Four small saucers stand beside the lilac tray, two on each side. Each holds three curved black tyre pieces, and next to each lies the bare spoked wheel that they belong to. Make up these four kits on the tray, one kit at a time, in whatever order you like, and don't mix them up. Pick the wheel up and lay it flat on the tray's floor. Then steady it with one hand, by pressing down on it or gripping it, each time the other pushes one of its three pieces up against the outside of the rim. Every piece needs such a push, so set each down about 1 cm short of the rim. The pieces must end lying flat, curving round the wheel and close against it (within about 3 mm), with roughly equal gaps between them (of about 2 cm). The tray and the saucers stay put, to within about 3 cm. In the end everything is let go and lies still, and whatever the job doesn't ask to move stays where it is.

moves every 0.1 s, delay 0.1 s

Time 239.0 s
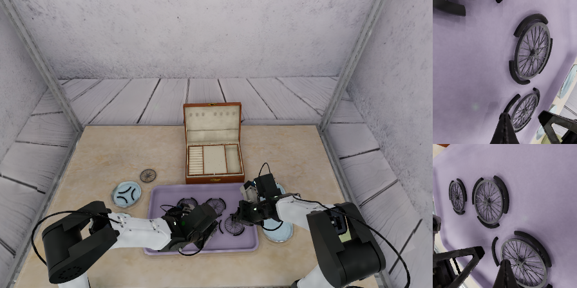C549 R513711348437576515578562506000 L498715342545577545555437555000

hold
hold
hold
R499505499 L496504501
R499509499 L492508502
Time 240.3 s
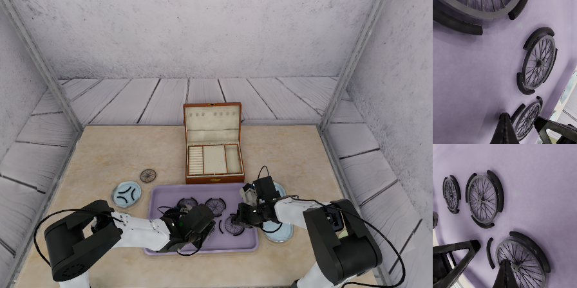C549 R513714347437577515578562506000 L496718344544577546552436556000

R510512492497502496500 L500503497
R513514492495503493500 L500502497
R515517490494503491500 L506499499
R517521487492503490500 L511495500
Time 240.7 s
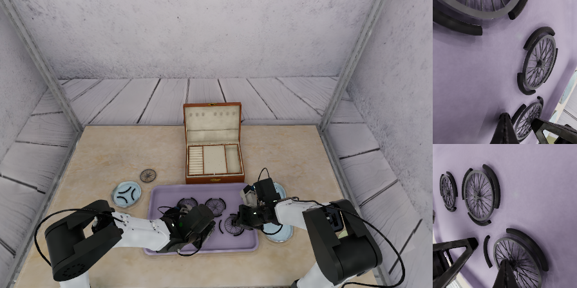C549 R513715346437577514578562506000 L496718344545576547553436555000

R517520487492503490500 L515495501
R517520487492503491500 L516495500
R516519487492503491500 L515496500
R516519487492503491500 L515496499
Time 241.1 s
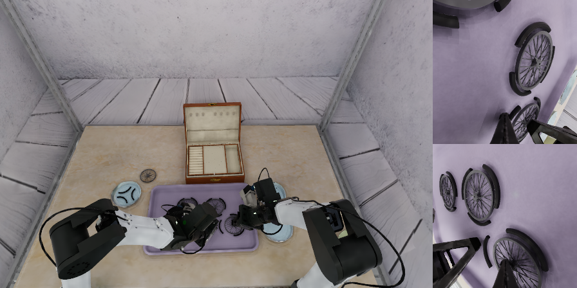C549 R513715346437577514578562506000 L499718345544577546554436555000

R516520487492503491500 L513496500
R516520487492503491500 L512496500
R517519487492503491500 L509496500
R516519487492503491500 L508497500
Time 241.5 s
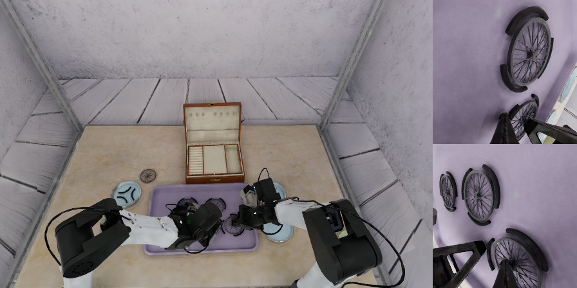C549 R513715346437577514578562506000 L502718345545577545554436555000

R516520487492503491500 L502494500500499498500
R516519487492503491500 L496492500501500497500
R512513491494503493500 L493491500
R508507495497502496500 L491490497
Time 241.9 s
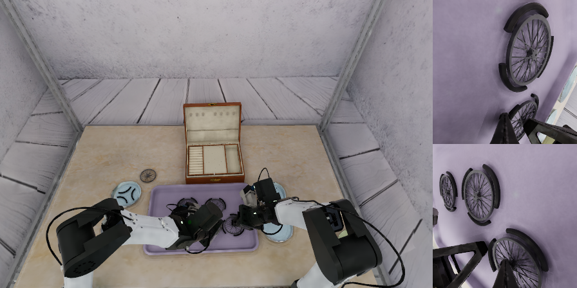C549 R513715346437577514578562507000 L502718345546577546554436554000

R504501499499501499500 L489486497499500500500
R500496503502500502500 L488482497
R497491507504499504500 L495470500
R493485510506499506500 L502461503501500497500
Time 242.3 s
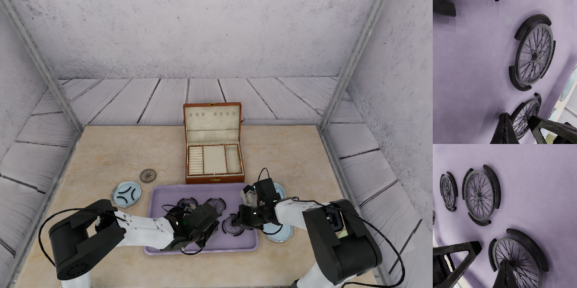C549 R513715346437576514578563507000 L499717344545577545554436555000

R491481512507498507500 L503460502501500497500
R491477514507498508500 L504460502502500496500
R493474512506499506500 L499464499501500497500
R495470512506500505500 L497468496
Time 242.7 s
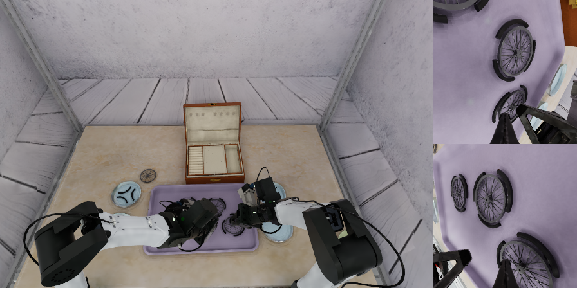C549 R511713347433573515574566510000 L498709344546577545554436554000

R497467511505500503500 L496470494
R499468508503501502500 L495472493
R512476505500501500500 L485477494
R523484502498502498500 L476483496500500499500
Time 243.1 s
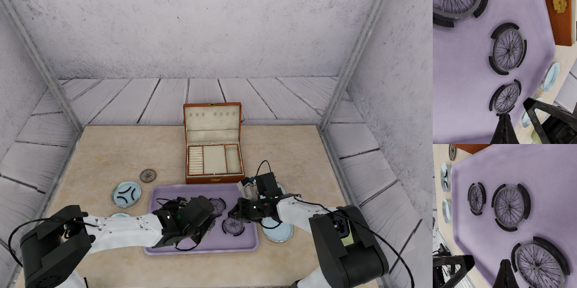C549 R510705350431570518572568514000 L497704343546576546553435554000

R528490501497502497500 L472488497
R525492499497500497500 L474490499
R515491499498499498500 L485490498
R512491499499499498500 L488491497500501500500
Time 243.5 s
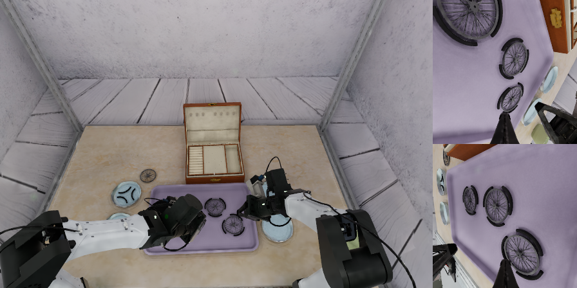C549 R518704350433573517574566508000 L488702342545577546553436555000

R511492500499499498500 L490491498
R512492501499500498500 L488492499
R512492502 L488492499
R511493502499500498500 L490491499
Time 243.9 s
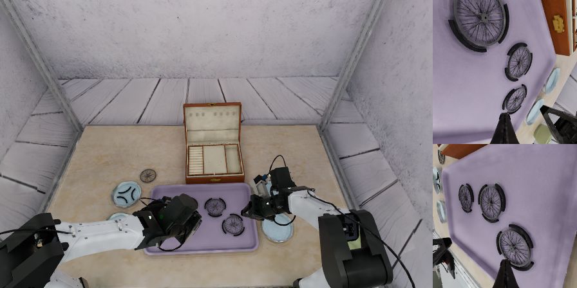C549 R521704350435574516576565507000 L485702342544577545554437555000

R511494501 L491491499
R510493502499500498500 L491491499500500499500
R508495502 L494491499
R505495501 L497491499
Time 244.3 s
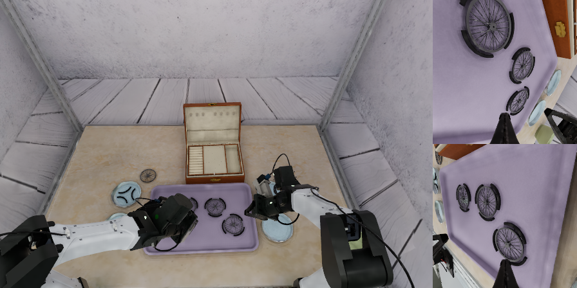C549 R524704350436575515577564507000 L482702342544578545555437555000

R504495502 L498491499
R503495502 L499490499
R503495503 L499490499
R503495504 L499491499
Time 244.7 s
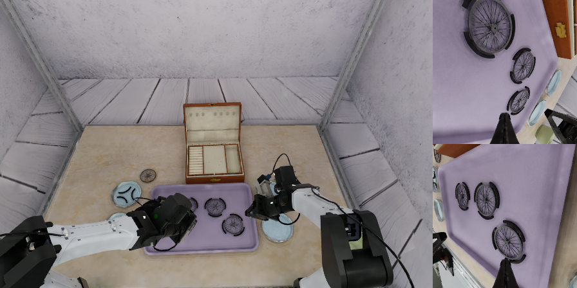C549 R524703349436576514577564507000 L482702341544578545555437555000

R503496503 L500495500
R502498501
hold
hold
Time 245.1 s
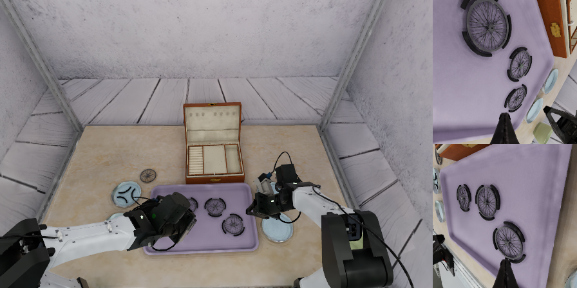C549 R525702350436576514577563506000 L481700341545577545554436555000

hold
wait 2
R496499508498503498500 L510498502501504498500
R491498514495506498500 L518497503501508497500
R486504523492508498500 L533497505502511496500
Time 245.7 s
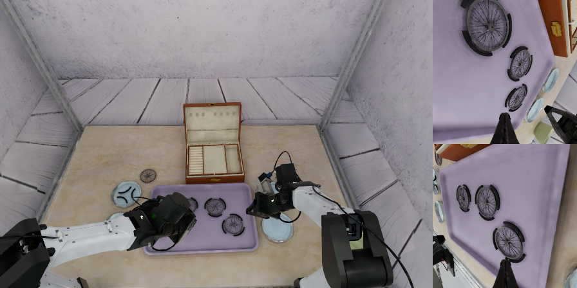C549 R525702351437576515578563505000 L482700341545577544555437555000

R481514525490510498500 L545496508503512496500
R486517518491509498500 L541495507504510496500
R491522511493509498500 L543494505504510495500
R496524508494509498500 L546495504504510495500
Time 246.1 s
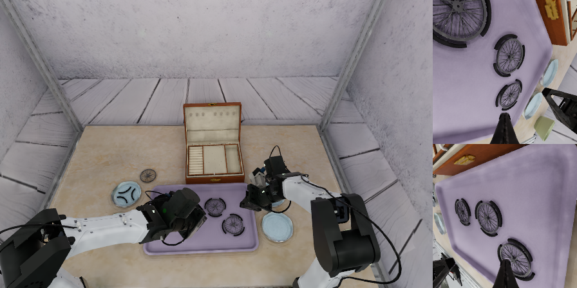C549 R520705358440579513579561495000 L491701343550576540558435549000

R497525507495509498500 L546497505504510495500
R497525503494509498500 L548502505504510495500
R498521500494508498500 L544506504504510495500
R499519497494508499500 L543507503504509495500
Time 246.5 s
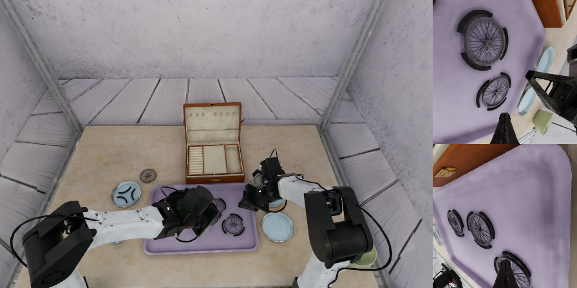C549 R519710360442580514579559487000 L503701345556574537560433543000

R499516496494506499500 L532504502504507495500
R499513495495504499500 L524506501504505496500
R499511495496502499500 L518508501503503496500
R498509495497501499500 L516512501503502497500
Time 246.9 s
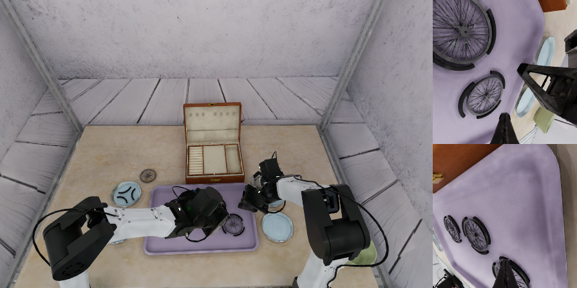C549 R520712361443581514579558481000 L510705346559572535561431539000

R498509495 L515513501502502497500
R498508495 L514510500502502498500
R499508496 L512507500502501498500
R500506496 L510506500502501498500
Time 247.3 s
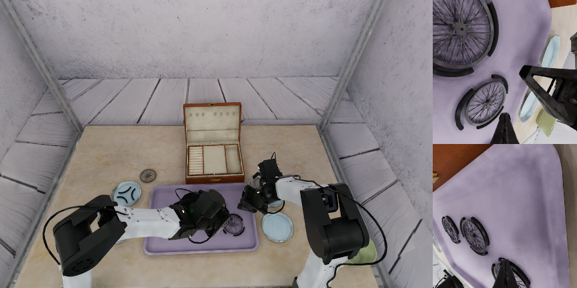C549 R519713360444582513579558480000 L512709346560572535561431538000

R500503498 L510507500502501498500
L508509501
L507512500
L506509499
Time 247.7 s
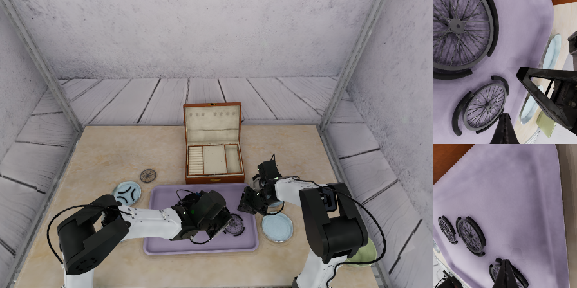C549 R519714360444582512579557479000 L513710346560571536561430537000

L505507499
L505506498
L504506498
L504507498
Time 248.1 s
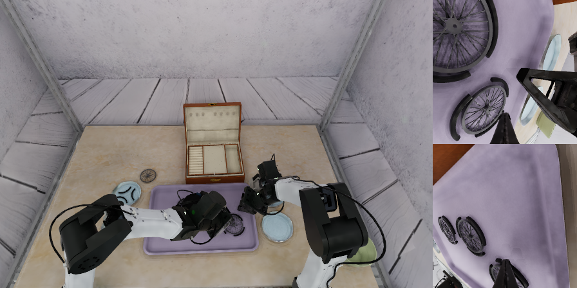C549 R519714360444582512579557479000 L513710347561571536560429537000

L504507498
L503506498
L501504499
hold
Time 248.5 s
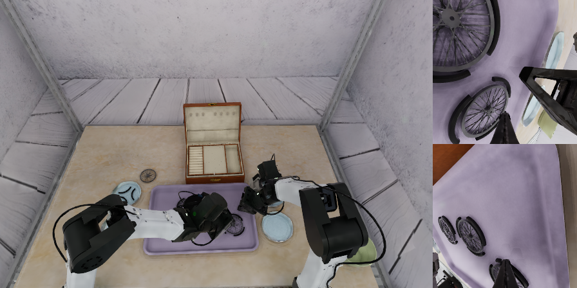C549 R519714360444582512579557479000 L514712346561571535560429537000

hold
L499501500
L498502500
L498502500
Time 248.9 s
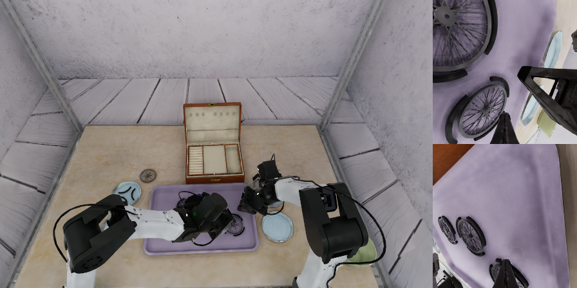C549 R519714360444582512579557479000 L515712346562570536560429536000

L499502500
hold
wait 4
R502505499 L503505498
R504509498 L505510497
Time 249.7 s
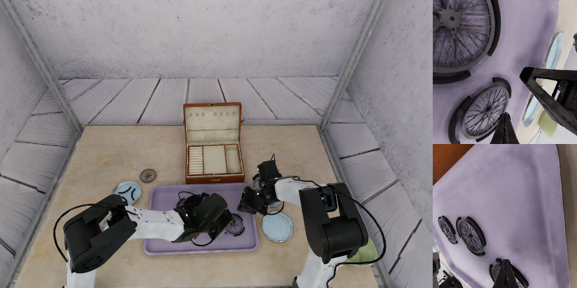C549 R519714360444582512579557479000 L514712346561570536560429536000

R504512498 L505508498
R503512498 L503503500
R502508500 L502497502
R502504501 L501497502
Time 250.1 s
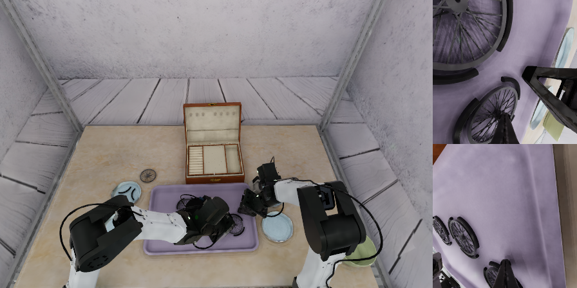C549 R519717359444582511579557478000 L515716345560571535562430536000

R502503501 L501497502
R502503500 L501498501
R502503499 L498502500
R502503499 L495506498499499500500
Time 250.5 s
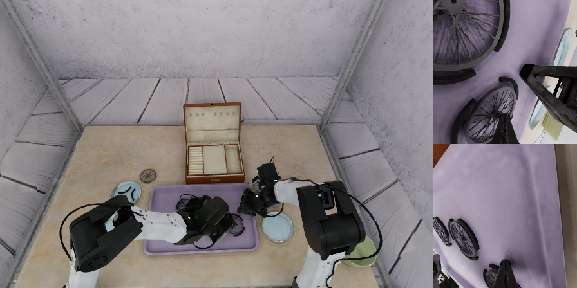C549 R519717359444582512579557479000 L515715345561571536561429536000

R502503499 L491511496498499502500
R502502498 L490514495496499504500
R501499497501501499500 L487518493495499506500
R499495496503501499500 L485522492494499508500
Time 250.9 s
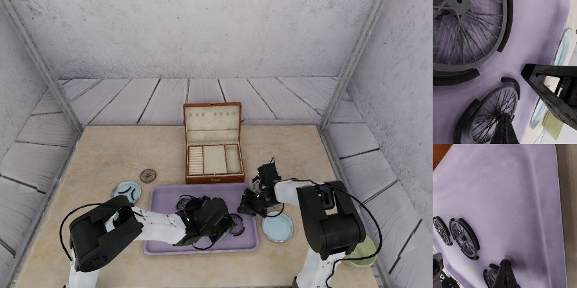C549 R519717359443581513579558480000 L515716345562570536561429535000

R498495494 L485522491494499508500
R498495492 L485522492494499508500
R496495491 L485522492494499508500
R495495490 L485522492494499508500
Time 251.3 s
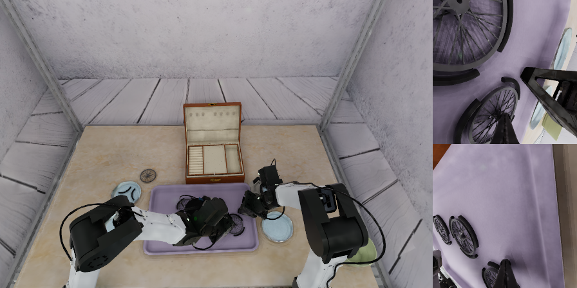C549 R519717358443581515579559481000 L515716345561570536561429535000

R495495491 L485521492494499508500
R496495492 L485521492494499508500
R496495493 L485521492494499508500
R496495493 L486520492495500507500
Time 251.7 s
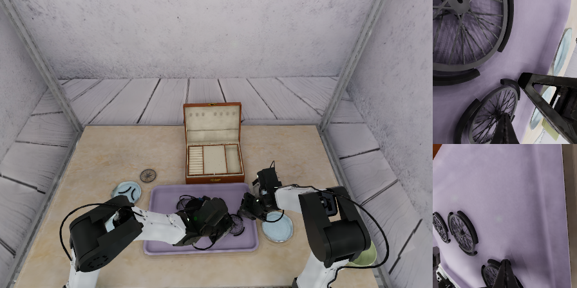C549 R519717356444581516579558482000 L515716345561570536560429536000

R498495499497500501500 L487519492495500507500
R500495505496500502500 L488519491495500507500
R501494508496500502500 L492513493497500505500
R501493510497499502500 L495507496498500502500
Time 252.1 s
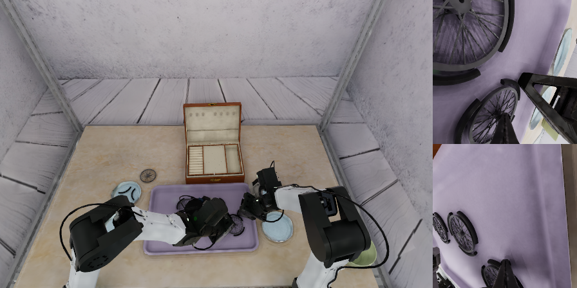C549 R519717357444582515579558481000 L515716345562570536560429536000

R502483511500499501500 L498501499500500500500
R501474512502499502500 L502495502501500498500
R499468509503499502500 L506490503502500496500
R498465507503499502500 L508485505503500494500
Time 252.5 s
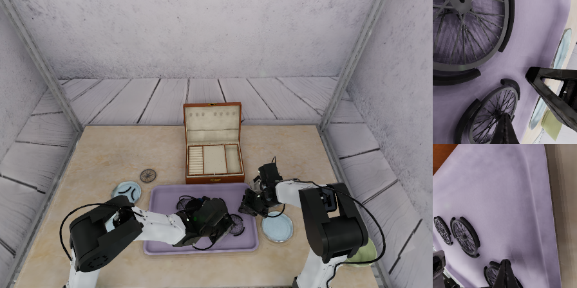C549 R520716359444582513579557479000 L515716345562570536560428536000

R499463504503499502500 L510480506504500493500
R500463504503499502500 L513475507505501492500
R503466502502499502500 L513469507505501492500
R505468500 L513464507505501492500
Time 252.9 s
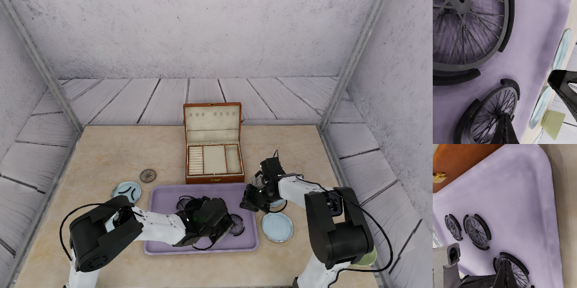C549 R521709360445582514580557480000 L515716345562570536560428536000

R507470499502499503500 L513457506505501492500
R507472498502499503500 L513451506505501492500
R515475499502499503500 L501451507504501493500
R521478501502499502500 L494450509504501492500
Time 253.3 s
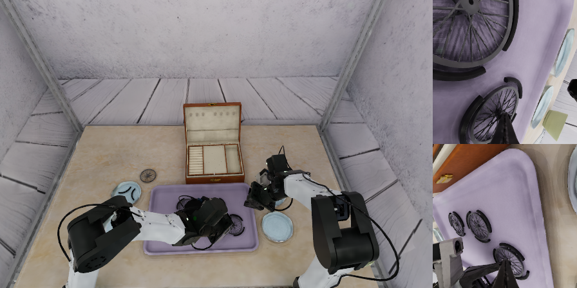C549 R525705359445582513580557479000 L513716344560572535562431537000

R523479502502499502500 L492451510505501491500
R519481502502498502500 L491455510505501491500
R509482501502497503500 L500459509506502491500
R506484501502496503500 L503461507506503491500
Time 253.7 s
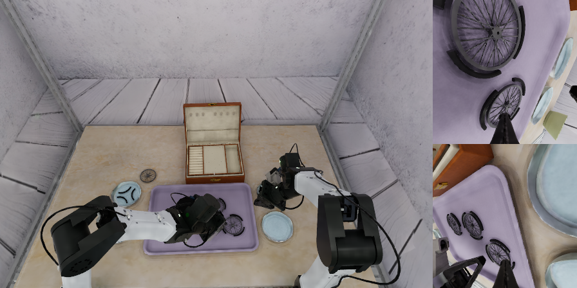C549 R533703359446583514580556477000 L506713344557575534563434540000

R504486501502497503500 L506460508506503490500
R505487502501498502500 L505459509506503490500
R505489502 L505458511507503490500
R505489503 L506459510507503490500
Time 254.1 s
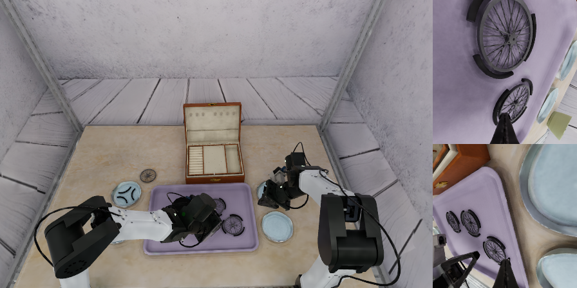C549 R536702359445583513580556478000 L503713343555577533565436541000

R505490502 L506460510507503490500
R505490502 L507461509507503490500
R502490503501499503500 L509461510507503489500
R499489504501499503500 L512460510508503489500
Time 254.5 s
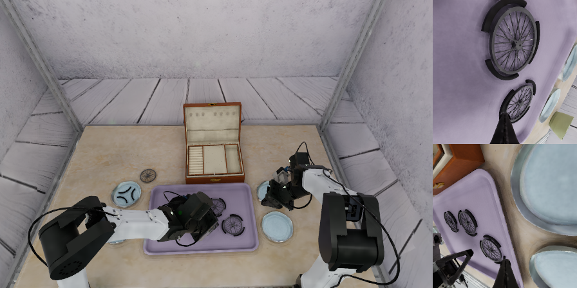C549 R539703359446583513580556478000 L500713343554578532566438542000

R497489504501499503500 L515460511508502488500
R496489503501499503500 L516460511508502488500
R496489503501499503500 L516459511508502488500
R497489504501499503500 L516459511508502488500
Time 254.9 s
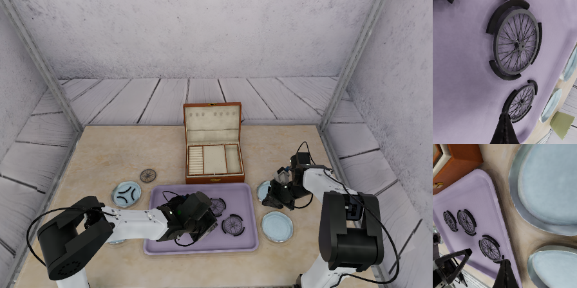C549 R540702359446583512580556479000 L499713343554578531566438542000

R497491503 L515463511508502489500
R498494501 L513472510506501491500
R499498499 L510483507504501494500
L507491504502501497500
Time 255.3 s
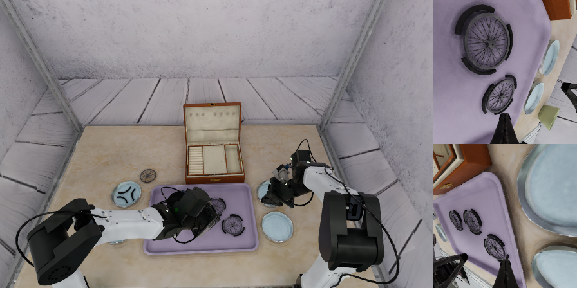C549 R539700360444582513579558480000 L502705345560572535562431537000

L504495503
L502497502
hold
hold
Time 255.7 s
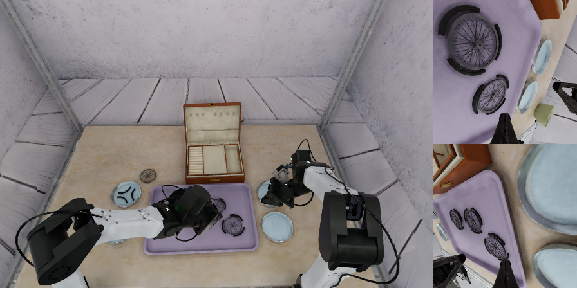C549 R539700360443581512579558480000 L503703346562570535560429536000

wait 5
L500502499
hold
hold
L499502499
L499502499
L499502499
L499502499
R488499500 L507502498
R476498500 L514501497
R464501499 L523503497
R457505497 L527510495
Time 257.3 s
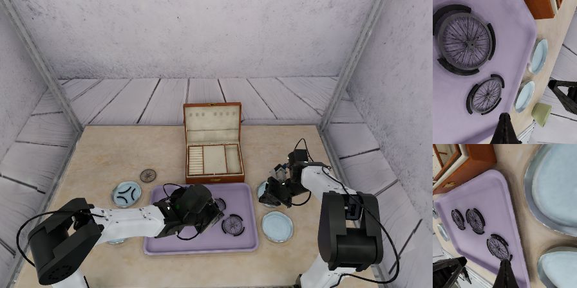C549 R535700360443581512579558481000 L506701347563569536560427535000

R459508496500503499500 L525516495498498502500
R474507498499505499500 L514516497498497503500
R486514501500506498500 L507518500499496502500
R493519502501505498500 L503519501499496502500
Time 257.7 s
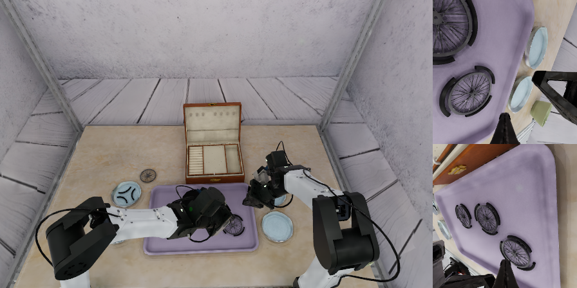C549 R522701359442581510579559482000 L514703345564569534560428534000

R495525500500504498500 L503522501500497502500
R494525499500503498500 L504521501
R494524499 L504516502
R496519498 L504512501
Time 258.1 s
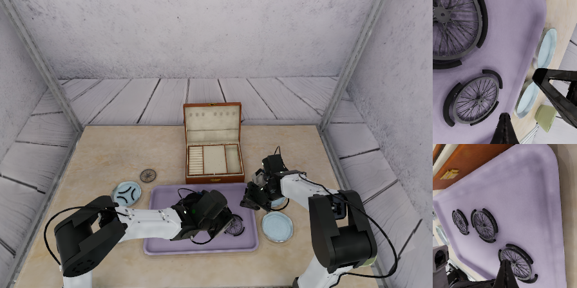C549 R520706359443581513579559481000 L514707345562571534561429536000

R498516499 L503511501
R500516498 L502511501
R500518497 L501513500
R500519495498501498500 L500514500
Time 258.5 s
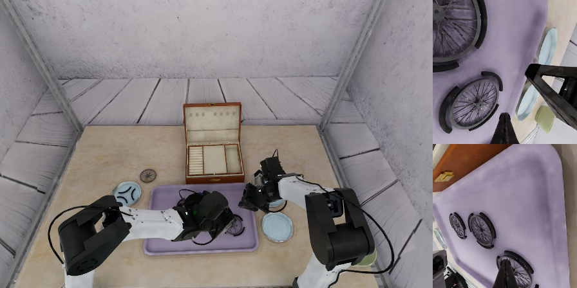C549 R520709360443581514578559481000 L515708345562570535561429535000

R500519495498501498500 L499515499
R500516495 L499515499
R500513495 L498514498
R500510495 L497514498
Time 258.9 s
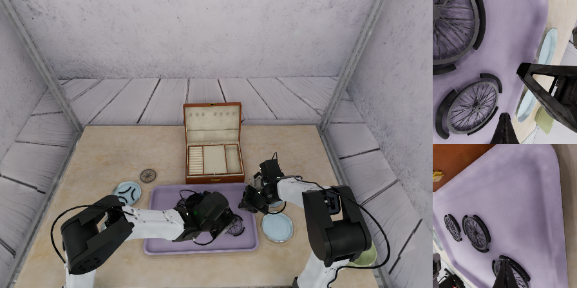C549 R520712360443581514578559481000 L516709346563569535560428535000

R500510495498501498500 L497513498
R500510494497501498500 L497513498
R501509494497501499500 L496513497
R501505497 L496513497
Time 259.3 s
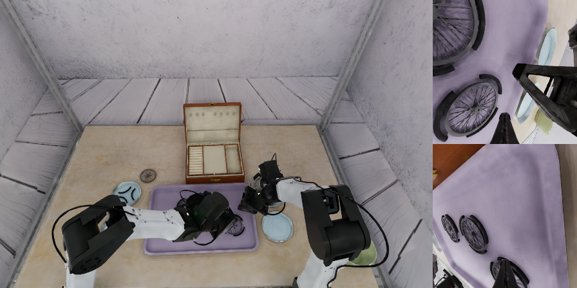C549 R519713359443581514579558480000 L516710346563569536560428535000

R501502499 L496509498
L499503500
hold
hold
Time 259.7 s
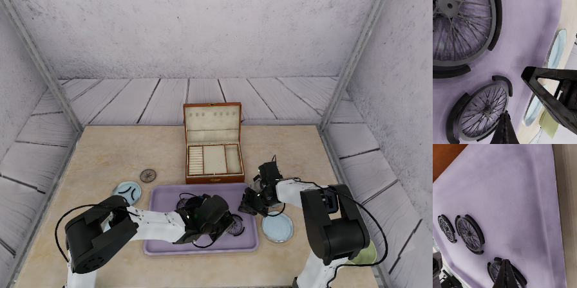C549 R520714359444582513579558479000 L515713345561571536561429536000

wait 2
R501504499 L500503499
R502509499 L500507499
R502511499 L499508499
R501510500 L498508499
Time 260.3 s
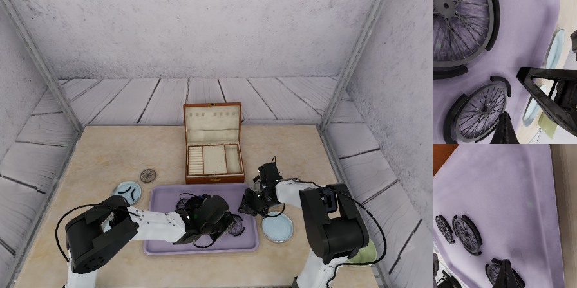C549 R520716358444582512579557478000 L515713345562570536560429536000

R500504501 L498504499
R500502501
R500503500 L500501500
R501503499
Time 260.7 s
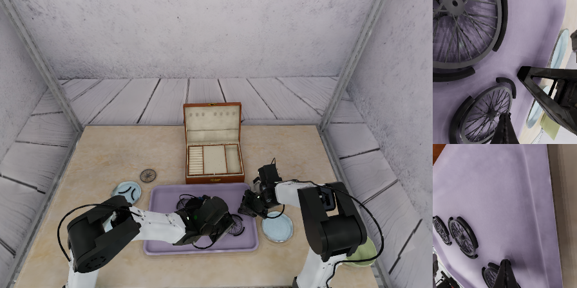C549 R520717358444582513579558479000 L515714345561570536560429536000

R501503499 L497506498
R501503499 L494510496499500501500
R501502498 L491515494497500504500
R501502498 L490516494496500505500
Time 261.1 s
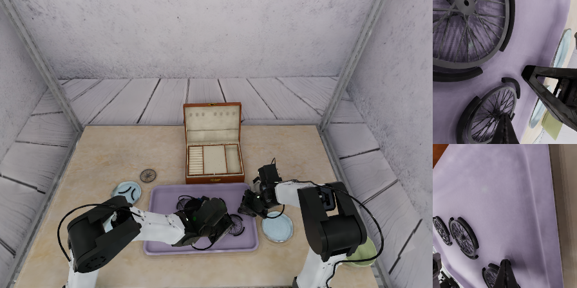C549 R519717359443581513579558479000 L514716344561570536560429536000

R499499497501500499500 L489518493495500507500
R498495496502500499500 L487521492495500508500
R497495493 L483527489493500510500
R497495490 L479533487492500512500
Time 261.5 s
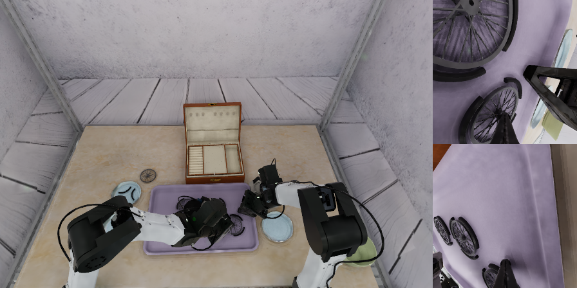C549 R519717359443581515578559480000 L514716344561570536560429536000

R496495488 L479533487492500512500
R495495488 L479533487492500512500
R496495490 L479532487492500512500
R496495491 L479532487492500512500
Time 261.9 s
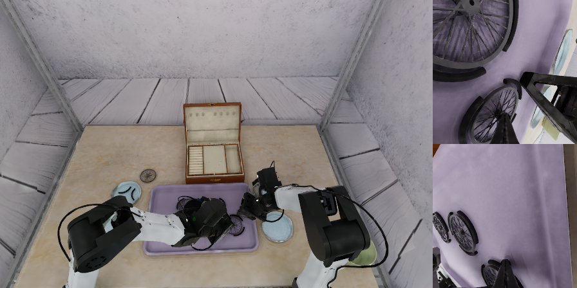C549 R519717356444581515579558481000 L514716344561570536560429536000

R496495491 L480531488492500512500
R496495491 L480531488493500512500
R498495497 L480531488493500512500
R501495503496499502500 L480531488493500512500
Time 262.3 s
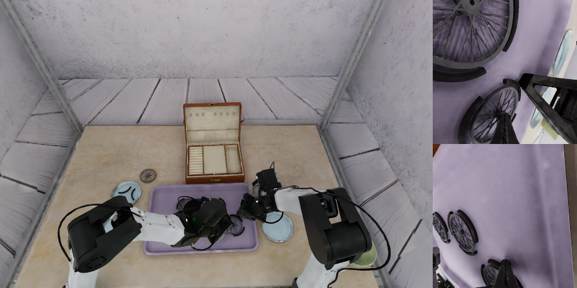C549 R518717356445582517579558481000 L514716344561570536560429537000

R502494507496499502500 L480531488493500512500
R503493509497498502500 L480531488493500512500
R503483511500499501500 L480531488493500512500
R503474512503499501500 L480531488493500512500
